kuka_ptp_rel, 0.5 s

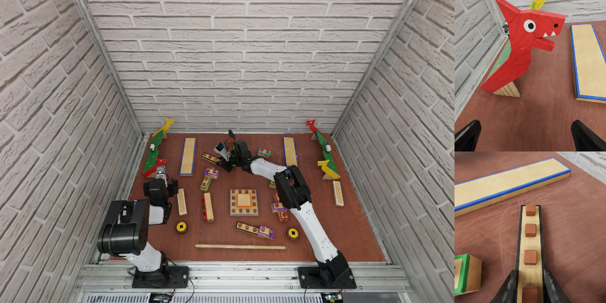R joints 31 152 117 -2 -24 -19, 534 105 20, 40 73 -55, 88 -47 1, 30. L joints 4 92 21 45 -13 7, 376 367 76, 86 28 -43, 21 -96 -20, 93. Camera -118 65 903, 63 0 -78, 0 -100 0

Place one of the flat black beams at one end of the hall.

R: PTP_REL {A1 0.05, A2 -2.97, A3 1.06, A4 -3.72, A5 0.05, A6 0.15}
R: GRIP(0.0)
